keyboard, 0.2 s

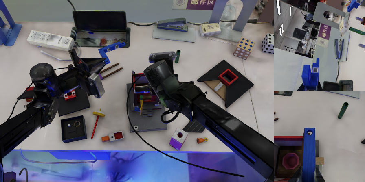R 67 685 415, -4 71 70, 100 -2 9, 14. L -113 634 453, 79 7 61, 16 94 -30, 14. Camera 862, -1 88 48, 100 1 0

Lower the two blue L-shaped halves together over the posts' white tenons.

R> f1 x14 L> d24 f4 s9 i5 e6 j2 x14
